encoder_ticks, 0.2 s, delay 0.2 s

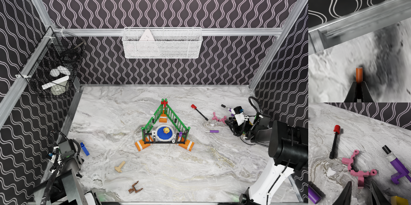R joints -20 111 47 24 -43 -32, 437 -345 45, 76 44 -48, 52 -85 4, 30. L joints 30 71 22 -17 -18 -35, 179 465 15, 18 47 -87, 93 -37 0, 9. Camera -125 56 891, 63 1 -78, 0 -100 -1
1819,3314,2581,2324,1555,1684,30,2385,2861,2300,1854,1846,1644,9

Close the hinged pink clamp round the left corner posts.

1844,3370,2607,2349,1587,1716,30,2385,2861,2300,1854,1846,1644,0
